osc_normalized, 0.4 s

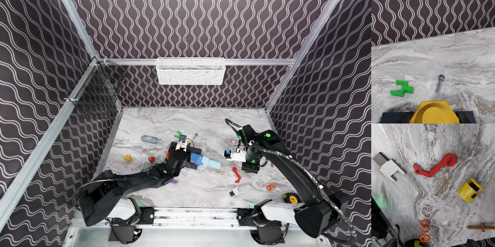R 196 -244 188, 5 -11 -99, 96 -26 8, 58. L 314 54 177, 92 -26 -30, -26 -96 2, 38. Camera -104 45 890, 62 1 -79, 1 -100 0

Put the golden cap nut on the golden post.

[0.000, 0.000, 0.000, 0.000, 0.000, 0.000, -0.29, 0.000, 0.001, -0.003, 0.000, 0.000, 0.000, 1.00]
